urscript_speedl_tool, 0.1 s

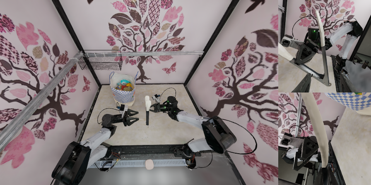R 69 590 324, -100 9 -1, 8 94 34, 8. L -18 541 243, 99 -14 9, 5 -28 -96, 51. Camera 798, 0 77 64, 100 0 0

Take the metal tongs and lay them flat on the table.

speedl(in_tool([0.001, 0.005, 0.015, 0.02, -0.04, 0.04]), a=5) # right
rq_move(255) # right
speedl(in_tool([-0.001, 0.001, 0.007, -0.02, 0.01, -0.02]), a=5) # left
rq_move(115) # left
